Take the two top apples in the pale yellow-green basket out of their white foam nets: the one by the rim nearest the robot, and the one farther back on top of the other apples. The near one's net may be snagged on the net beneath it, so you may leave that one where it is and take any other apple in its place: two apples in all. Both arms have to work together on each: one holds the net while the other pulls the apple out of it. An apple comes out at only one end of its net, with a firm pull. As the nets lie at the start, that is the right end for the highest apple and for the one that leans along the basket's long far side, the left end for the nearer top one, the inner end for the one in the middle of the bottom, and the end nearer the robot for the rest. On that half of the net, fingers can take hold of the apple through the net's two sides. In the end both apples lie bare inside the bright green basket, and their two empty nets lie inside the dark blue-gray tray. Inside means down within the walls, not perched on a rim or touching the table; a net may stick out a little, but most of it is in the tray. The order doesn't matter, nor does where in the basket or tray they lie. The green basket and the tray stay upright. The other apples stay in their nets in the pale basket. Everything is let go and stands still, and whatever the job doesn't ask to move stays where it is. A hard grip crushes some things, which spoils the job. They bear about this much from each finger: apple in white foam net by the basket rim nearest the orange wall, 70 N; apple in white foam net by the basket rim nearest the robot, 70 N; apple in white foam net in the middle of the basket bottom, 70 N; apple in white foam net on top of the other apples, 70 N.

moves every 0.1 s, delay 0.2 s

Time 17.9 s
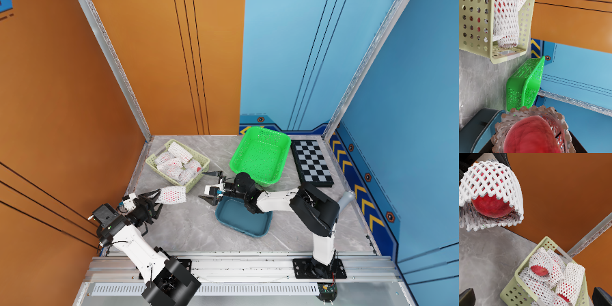C549 R470674354403502523516436575095 L434671341545526585500404529051

R503479460519483502500 L514490494506504498490
R503479462517485502500 L510489496506502498490
R504482468513488502500 L508491497504502497490
R505485473509490501500 L506492498503501496490
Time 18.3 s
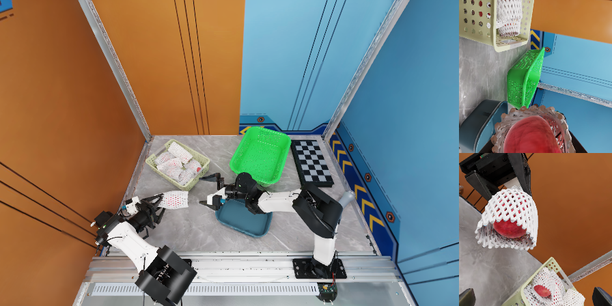C549 R469671346400500507505424565095 L437672338549523584499404527051

R504493481505494500500 L505492498503501496490
R503499486502496499500 L505492499503501496490
R502503489500497498500 L505492499503501496490
R502506490499498498500 L505491499503501496490
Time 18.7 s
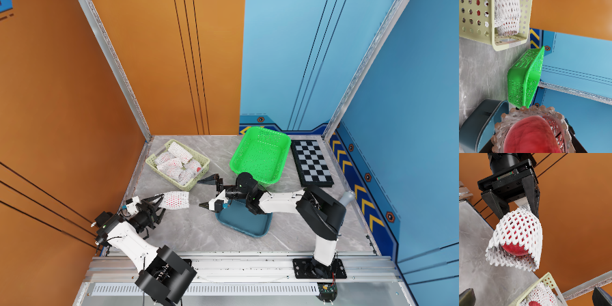C549 R469668342400498499501419558095 L437672338550523584501403526051

R502509491498498497500 L505491499503501495490
R501511492497498497500 L505491499503500495490
R501512492497498497500 L505491499502500496490
R501511492497499497500 L505491499502500496490
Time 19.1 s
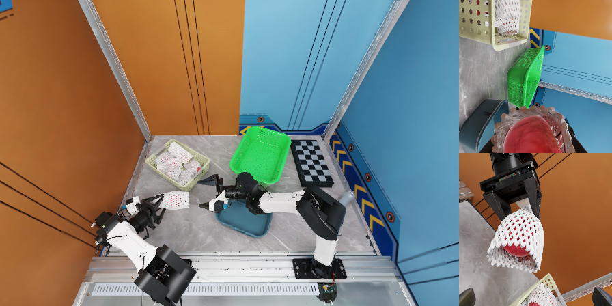C549 R469668341400498498500418557095 L437672338550523584501403526051

R501511492497499497500 L505492499502500495490
R501511493497499497500 L504493499502501495490
R501511492497499497500 L504493499502501495490
R501510492498499497500 L504493499502501496490
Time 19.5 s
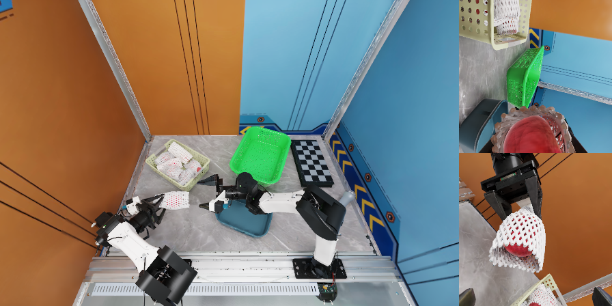C549 R469668341400498498500418557095 L438672338550523584500403526051

R501511493497499497500 L504492499502500496490
R501511493497499497500 L504491499503500496490
R501510493497499497500 L504491499503500496490
R501510493497499497500 L504491499502500496490
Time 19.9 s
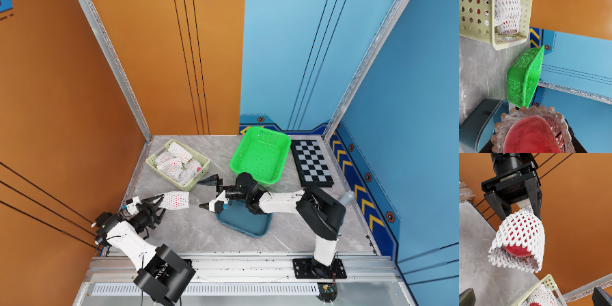C549 R469668341400498498500418557095 L438672338550523583500403526051

R501510493497499497500 L504491499502500496490
R501510493497499497500 L505491499503500496490
R501510493497499497500 L504491499503500496490
R501509493498499497500 L504491499502500496490
R501506495 L504492499502500495490
R501501498 L504492499502500495490
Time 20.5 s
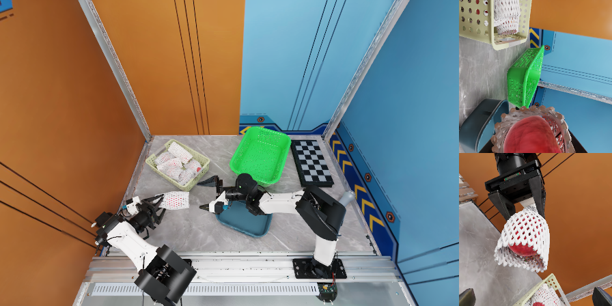C549 R469670340400500497498419558095 L438672338550523584501403526051

L504492499502500495490
L504492499502500495490
R500498500 L504492500502500495490
R501498500 L504492500502500496490
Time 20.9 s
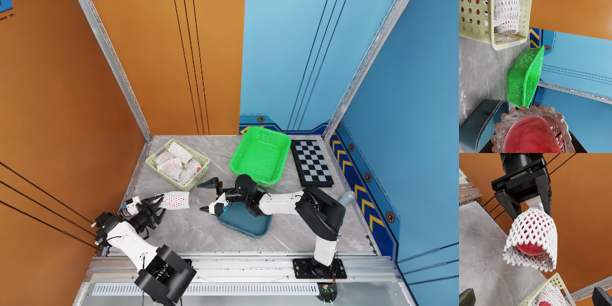C549 R470671339400501497497419559095 L438672338550523584501403526051

R501498500 L504493499502500496490
R501497500 L504494499502501496490
R501498500 L504495499501501496490
R500498499 L503495500502501497490
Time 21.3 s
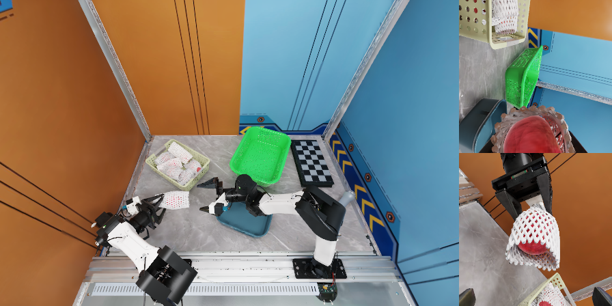C549 R470671339400502497497419559095 L438671338550522584500403525051

R500497500 L503494500
R501498500 L503494500
R501498500 L503494499
R500497500 L503494499
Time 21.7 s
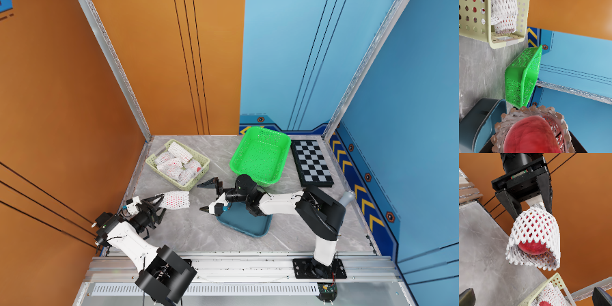C549 R470671339400502497497419559095 L438671338550521584499403525051

R500498500 L503494500
R501497500 L503494500
R501497500 L503494500
R500497500 L503494500
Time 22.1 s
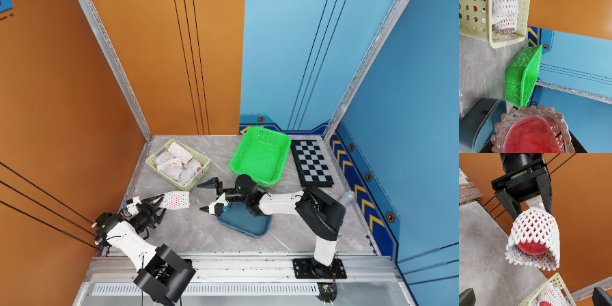C549 R470671339400502497497419559095 L438672338551521584499403525051

R490498499 L502495500501500498490
R480498498500500502500 L501497500
R466498497 L502497500
R458497499 L502497500
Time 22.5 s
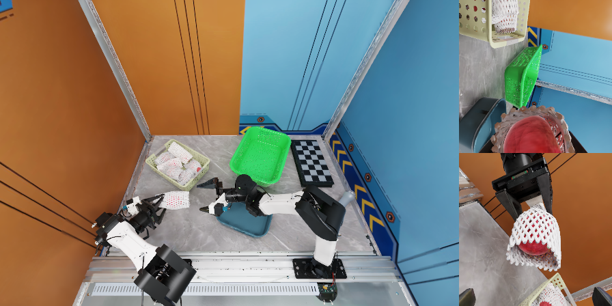C549 R469672338400502496496420559095 L438672338550521584499403526051

R465495502499502503500 L502497500
R470494504499503503500 L502497500
R474495505498503502500 L502497499
R475495506499503502500 L502497499
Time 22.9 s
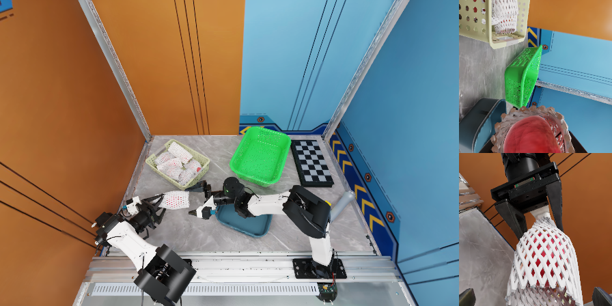C549 R457673336400501493495419559095 L438672338550521584499403525051

R478495505499503502500 L502497499
R482495504499503501500 L502497500
R485496505499503501500 L502497500
R486495505 L502497500
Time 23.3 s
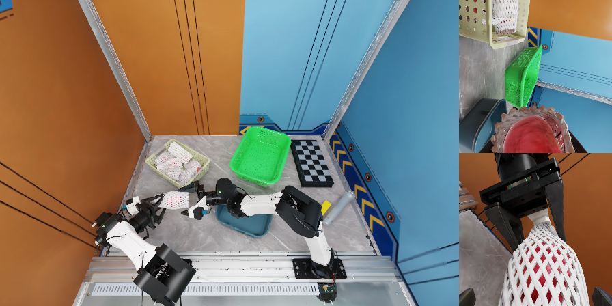C549 R450673336400500494496419559095 L438672338550521584499403525051

R489496505 L503497499
R489496504 L503497499
R489496504 L503497499
R487495504 L502498499
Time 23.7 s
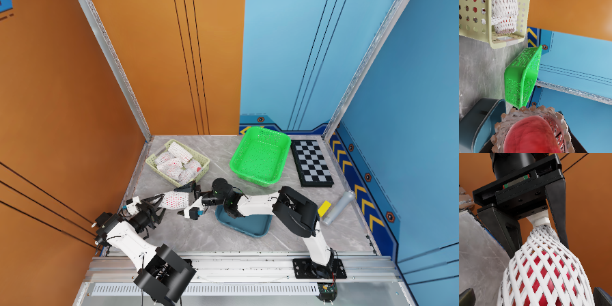C549 R447673336400500494497419559095 L438672338550521584499403525051

R490495504 L502498499
R493496504 L502498500
R496496504499502501460 L502498500
R496496504499502501460 L502498500
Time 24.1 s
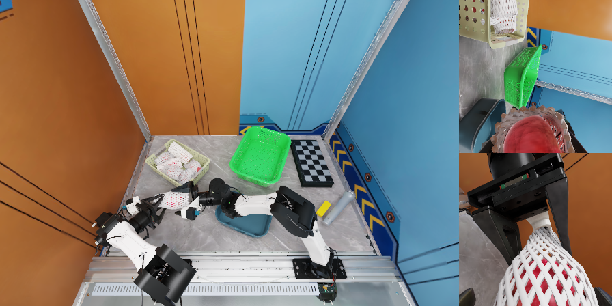C549 R445673336400500494497419559095 L438671338550521584499403525051

R497497504498501501460 L502497500
R497501500498499500460 L502497500
R497501500498500500460 L502497500
R497501500498500500460 L502497500
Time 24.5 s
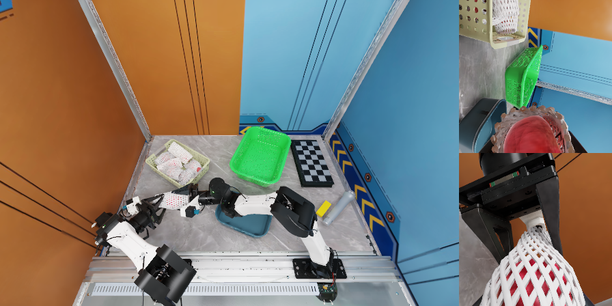C549 R445672337400499497499419558062 L438672338550522584499403526051

R497501500 L503497500
R497501500 L502497500
R497501500 L502497500
R497501500 L502497500
R498501500 L503497499
R498501499 L503497499
L503497499
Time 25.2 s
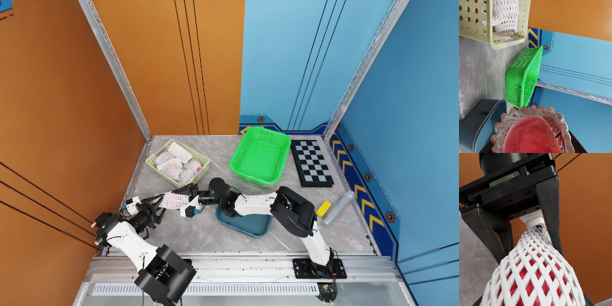C549 R444672337400498497499419558062 L437672338550522584499403526051

L503497499
L503496499
L503496499
L503496499
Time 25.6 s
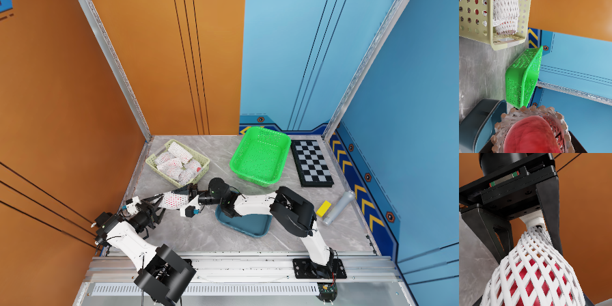C549 R444672337400498497499419558062 L437672338550522584499403526051

L504496499
L504496499
L504495499
R504499499499499499490 L498495499502499501490
R508499500 L492495499503496503490
R517499501498498499490 L480495498503492507490
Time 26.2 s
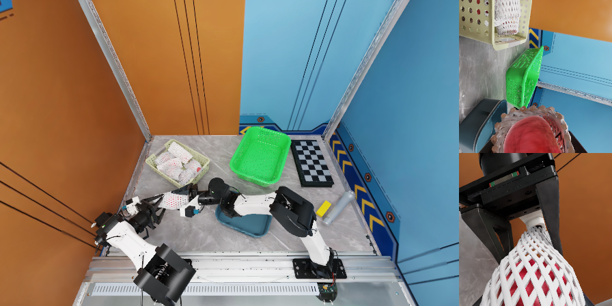C549 R444672337400499497499419559062 L437672338550522584499404526051

R525498503499498498490 L469494499504488511490
R525497504 L470493501505490512490
R531495506 L461490504508488516490
R535493509503498499490 L453488507510487520490
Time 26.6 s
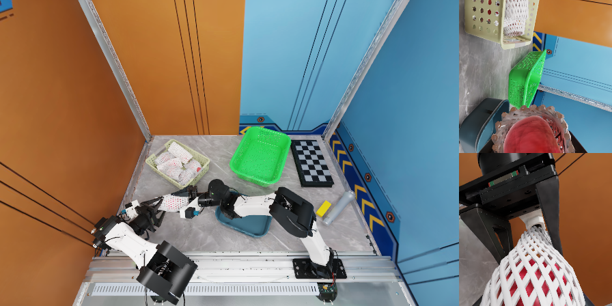C549 R444673335400500495497422562062 L437673336547526585497405531051

R538492511504498499490 L446488508511485523490
R537491514505498499490 L443487511513486525490
R538491516506498499490 L438486513515486528490
R539491517506498500490 L435486514516487531490
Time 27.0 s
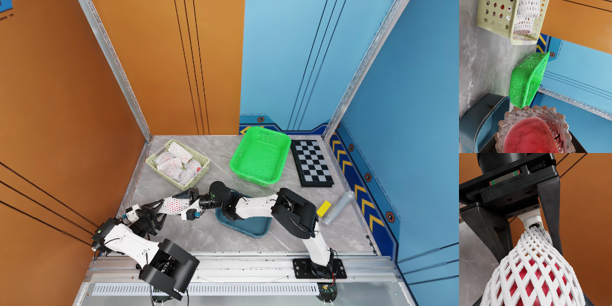C549 R446674332400501494495424565062 L438674333545529585491407536050

R540490517506498500490 L433485515517486533460
R541489518506498500490 L431484516518486535460
R540489519506498500490 L431483516519487536460
R539489519506498500490 L431484517519488536460
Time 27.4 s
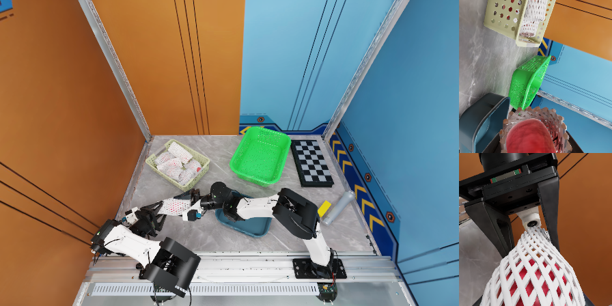C549 R447674332400502494495425565062 L438675332542531585488409539047

R539489519506498500490 L430484517519489536490
R539489519506498500490 L431484517519489536490
R539490519506498500490 L431484517519489536490
R539490519506498500490 L431484517519489536490
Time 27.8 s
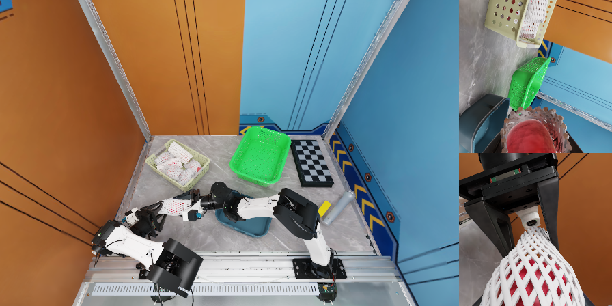C549 R447674332400502494495425565062 L438675332541532586487409540046

R539489519506498500490 L431484517520489536490
R539490519506498500490 L431484517519489536490
R539489519506498500490 L431484517519489536490
R539490519506498500490 L431484517519489536490
R539490519506498500490 L431484517519490536490
R539489519506498500490 L431484517519490536490
R539489519506498500490 L431484517519489536490
R500500500500500500490 L500500500500500500490
hold
R497499502 L503500501
R498498505 L502499501
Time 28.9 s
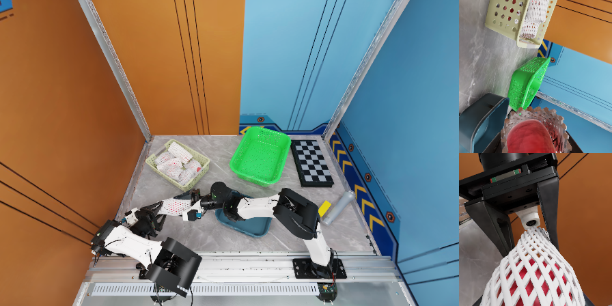C549 R447674332400502494494425566062 L437675332542532585487409540046

R499497505 L502499501
R501497504 L502499501
R501497503 L502499501
R501497503 L503499501
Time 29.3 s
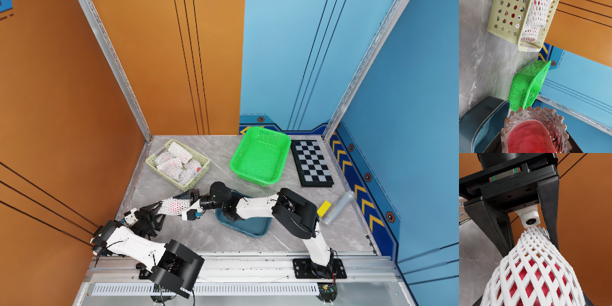C549 R446675332400502494494425566062 L436675332539533586487409540046

R501497503501501500519 L503499501
R502497503501501500519 L503499500
R502497503501501500517 L503499500
R502496503504500501500 L503500500
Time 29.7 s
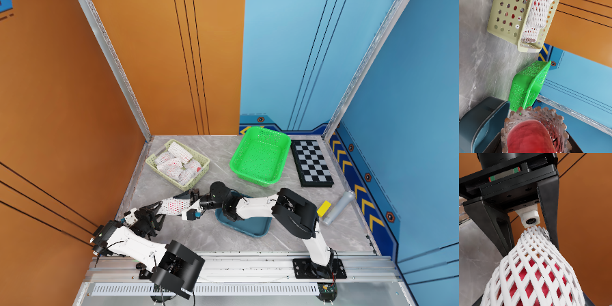C549 R446675332400503494494426567071 L436675333539533586488409540046

R502495504505501502500 L504500500
R502494504505501502500 L504500500
R505494505500501502500 L504500499
R508494505495501501500 L504500499
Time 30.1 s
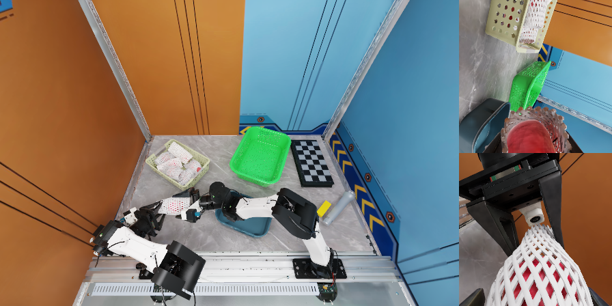C549 R446676332400504494493428569079 L436675333538532586489409539046

R508494505495501501500 L504500499500501497490
R507494505 L505500499500501497490
R506494504 L505500499500501497490
R506494504504501502460 L505500499500501497490
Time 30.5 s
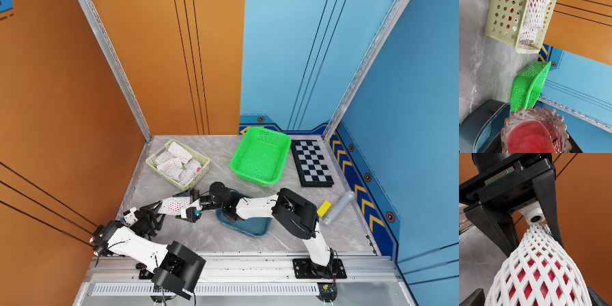C549 R446676332400504494493433574079 L436675333538532587490408539046

R507494505505501502460 L505500499500501497490
R507495503505500502460 L505499500500501496490
R506495503504500502460 L505500499500501497490
R506495503504500502460 L505499499500501497490
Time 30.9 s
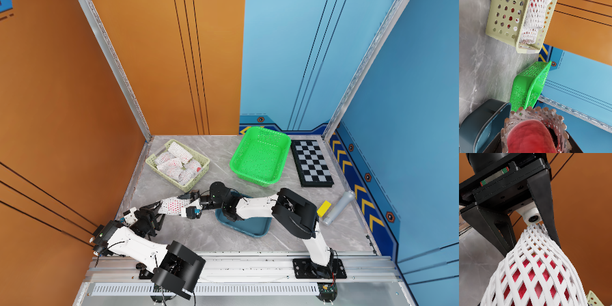C549 R446676332400504495494435575056 L436675333538533586490408539046

R506495503504500502460 L505499499500501497490
R506494503504500502490 L505499499500501497490
R506495503503500502490 L505499499500501497490
R506495503503500502490 L505499499500501497490
R506495503503500502490 L505499499500501497490
R506495503503500502490 L505499499500501497490
R506495503503500502490 L505499499500501497490
R506495502503500502490 L504499499500501497490
R505495501503500501490 L504499500
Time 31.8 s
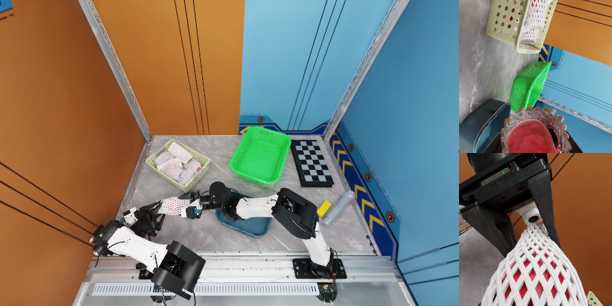C549 R446676332400503494494434575056 L436675333538533586490409539046

R504495501 L503499500500500497490
R504495502 L503500500500500497490
R504495502 L503499500500500497490
R504495501 L503499500
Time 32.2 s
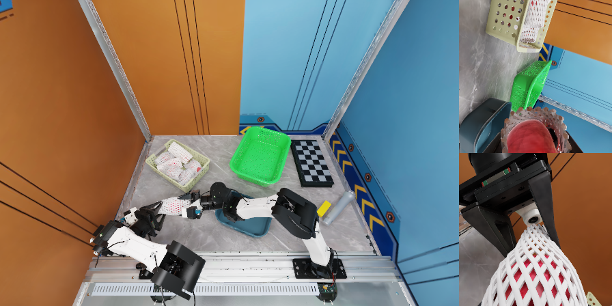C549 R446675332400503494494434575056 L437675333539533586490409539046

R504495501 L503500500
R504495502 L503499500
R504495501 L503499500
R503495501 L502499500
R503495501 L502500500
R503495501 L503500500
R503492506505503497490 L503497505502503494490
R503489510506506494490 L503495511504505491490
R502486514508509491490 L502492516506508488490
R500484516510510489490 L501490519508509487490
R502484514509508490490 L494492517507505489490
R506485512508507492490 L489493513506501492490
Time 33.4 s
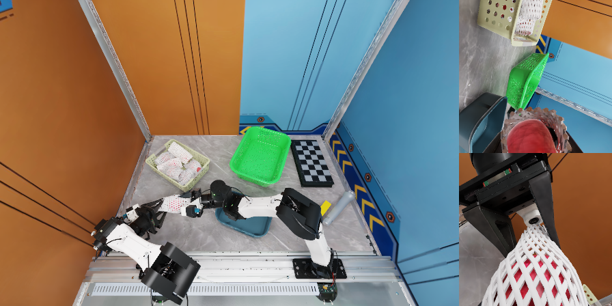C549 R447674334400508499494432573056 L437674335547528584487408538046

R515484508506504495490 L477496509505494498490
R521483504505502497490 L465497507506489503490
R526482503503501498490 L455498507507486507490
R530482504 L447499509508484511490
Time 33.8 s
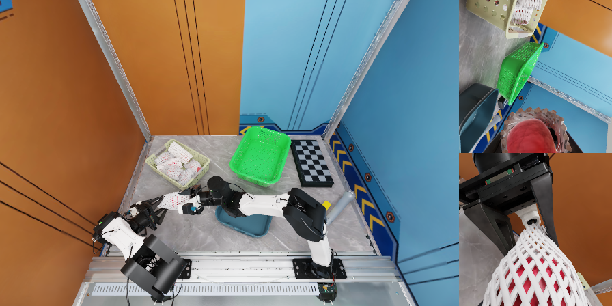C549 R448673337401516505492430571055 L438674338554522581479410539046

R532482506 L441500511509483514490
R534481508502500499490 L435500514512482517490
R536479510 L430499516514481520490
R538479511 L427499518515482522490
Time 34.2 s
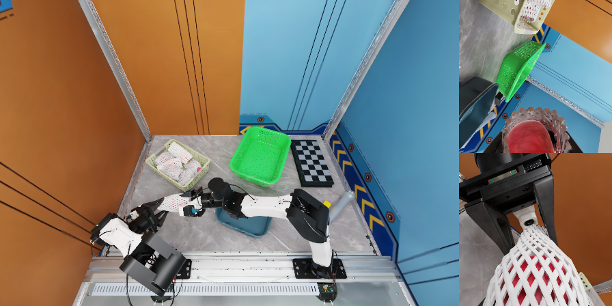C549 R449673334402518504490431571055 L438675335554524581472415544046

R538478512 L429497519516483523490
R538477513503501500490 L430496519517484525490
R537477513 L431495520518485525490
R537477513 L431495520519485526490
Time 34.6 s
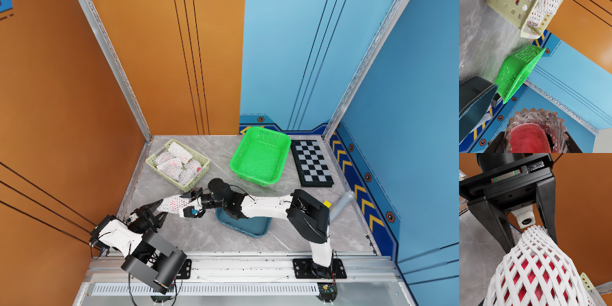C549 R449674333402519503489431571055 L437676335551526582467418547045

R536476514 L431494520520485526490
R537476514 L428494520520485528490
R537475514 L429493520520485528490
R536475514 L429493520521485529490
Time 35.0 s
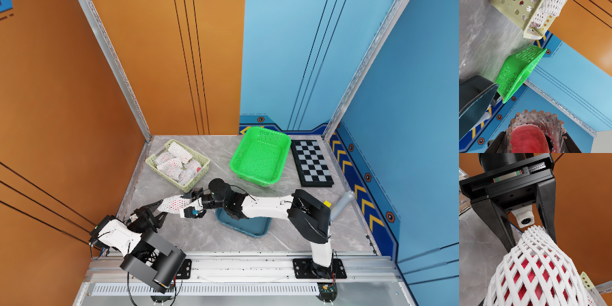C549 R450674333402519503489430571055 L437677335552527581466419548044

R536475514 L430492520521485529490
R535475514 L431491520522485529490
R534475515 L431491521522485529490
R534475515 L431491521522485529490
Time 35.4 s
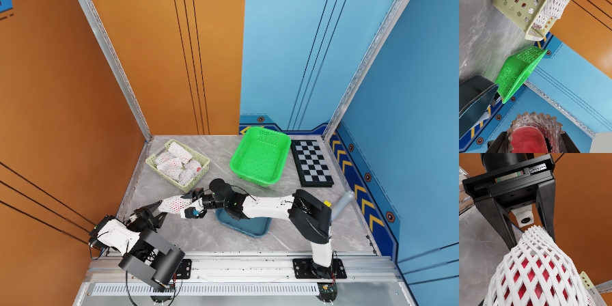C549 R451674333402519503489430571055 L437677335552527581465420549043

R533475515 L431491521522485529490
R533475515 L431491520522485530490
R533475515 L431490520522485530490
R533475515 L432490520522486530490
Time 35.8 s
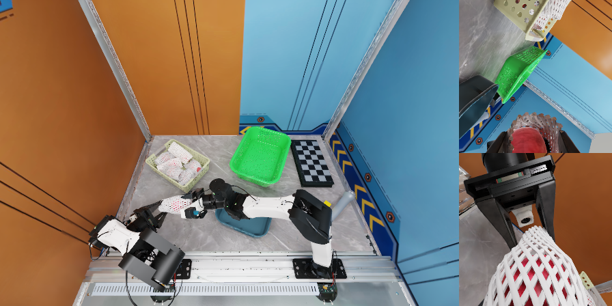C549 R451674333402519503489430570055 L437677335551527581464421549043

R533475516 L432490520522486530490
R532475516 L431491520522485530490
R531476517 L431490520522485530490
R531476517 L431490520522485530490
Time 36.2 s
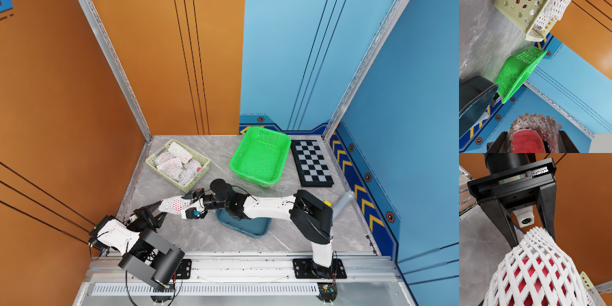C549 R451674332402519503488430570055 L436677335551527581464421549042

R531475517 L431490520522485530490
R531475517 L431490520523485530490
R530476518 L431490520523485530490
R530476518 L431490520523485530490
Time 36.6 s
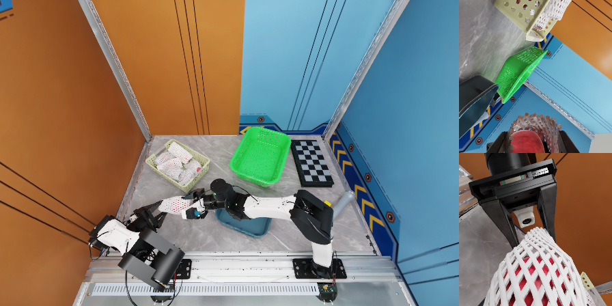C549 R452674332402519503488430570055 L436677335552527581464421549042

R530476518 L431490520522485530490
R529476518 L431490520523485530490
R529476518 L431490520523485530490
R529476518 L431490520522485530490
R529476518 L431490520522486530490
R529476518 L432490520523486530490
R530476518 L429490520522485531490
R530476518 L429490520522484531490
R530476518 L429490520522485531490
R530475518 L430490520522485530490
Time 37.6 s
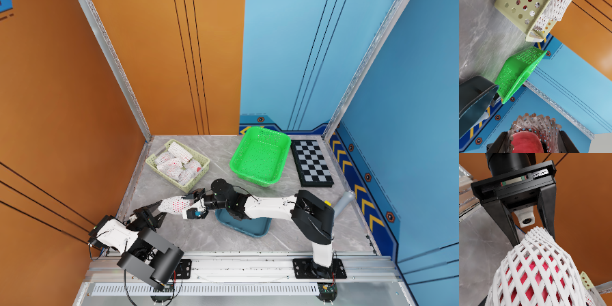C549 R452674332402519503488430570055 L436678335551527581464421549042

R530473517 L429490520521485529490
R527475516499503501490 L433488518521486529490
R500500500500500500490 L500500500500500500490
R500500500500500500490 L500500500500500500490
